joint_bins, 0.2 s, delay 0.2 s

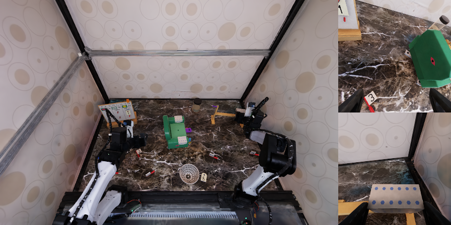R joints -18 101 53 26 -6 -3, 484 -443 138, 91 -18 -38, -20 -98 1, 75. L joints -9 52 36 -23 11 -16, 287 228 175, 74 -31 -60, -12 -93 34, 95. Camera -123 63 884, 64 -1 -77, -1 -100 1

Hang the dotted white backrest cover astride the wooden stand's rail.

128 131 126 133 128 127 186 128 128 128 128 128 128 255
